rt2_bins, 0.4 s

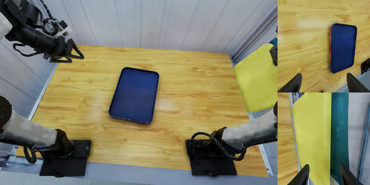R 305 -578 226, 18 -54 -82, -7 -84 54, 53. L 327 260 215, 18 -51 -84, -17 -86 48, 76. Camera -33 0 615, 45 0 -89, 0 -100 0

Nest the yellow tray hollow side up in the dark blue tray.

0 127 120 118 131 127 127 126 128 128 128 128 128 128 48
